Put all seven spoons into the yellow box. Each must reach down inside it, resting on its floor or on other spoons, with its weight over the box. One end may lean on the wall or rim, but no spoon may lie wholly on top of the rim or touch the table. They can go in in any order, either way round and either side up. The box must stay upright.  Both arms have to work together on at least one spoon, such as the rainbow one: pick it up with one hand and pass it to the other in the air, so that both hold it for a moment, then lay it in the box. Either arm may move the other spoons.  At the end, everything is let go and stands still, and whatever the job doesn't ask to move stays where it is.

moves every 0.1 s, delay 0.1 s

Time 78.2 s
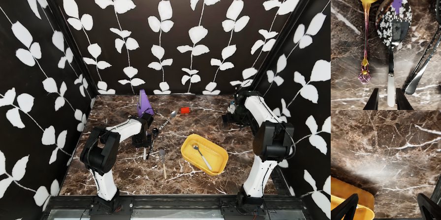C551 R598693372499600499600501496092 L470716352499600500600501500026

L500517500
L501517500
L501516499
L500513498
L500511498
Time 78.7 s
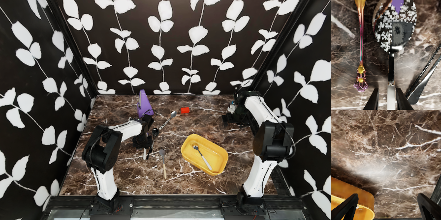C551 R598693372499600499600501496092 L470720352500600500600500500026

L500509498
L500509498497499501500
L500509497497499501500
L500509497497499501500
L500507498
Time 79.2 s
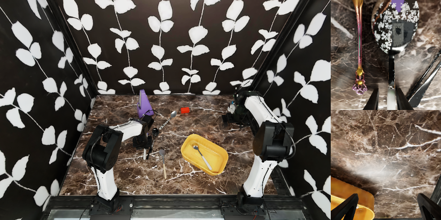C551 R598693372499600499600501496092 L470721352499600500600501500026

L500505498
L500504499
L500504499498499501481
L500505499498499501481
L500504498498499501491
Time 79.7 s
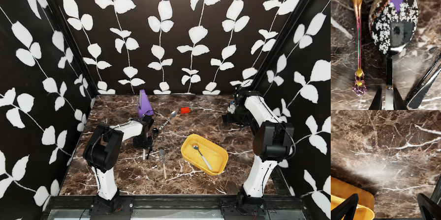C551 R598693372499600499600501496092 L470721352499600500600501500014

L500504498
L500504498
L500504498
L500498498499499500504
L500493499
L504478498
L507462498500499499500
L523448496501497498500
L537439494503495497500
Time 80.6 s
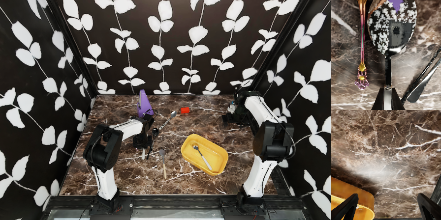C551 R598693372499600499600501496092 L470718352498600497600502501011

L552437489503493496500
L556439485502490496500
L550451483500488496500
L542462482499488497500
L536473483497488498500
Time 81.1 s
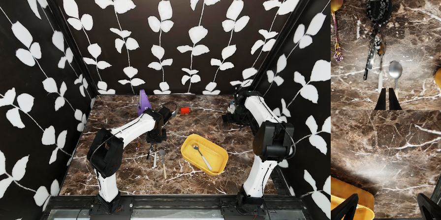C551 R598693372499600499600501496092 L492698350503600504600497505005

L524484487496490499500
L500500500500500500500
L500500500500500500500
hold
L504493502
